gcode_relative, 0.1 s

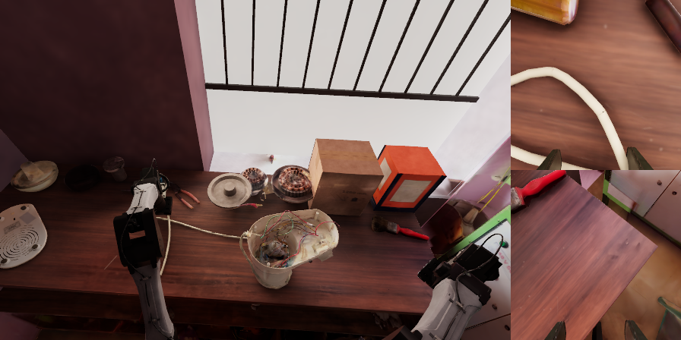R 189 -493 191, 35 -44 -83, -79 -62 0, 45. L 503 414 33, 25 10 -96, 11 -99 -8, 50. Camera -77 49 907, 69 -2 -72, 1 -100 3

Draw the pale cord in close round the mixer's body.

T1 G91 G1 X0.0 Y0.0 Z0.0 A0.0 B0.0 C0.0 S45.9
T2 G91 G1 X0.0 Y0.0 Z0.0 A0.0 B0.0 C0.0 S50.8
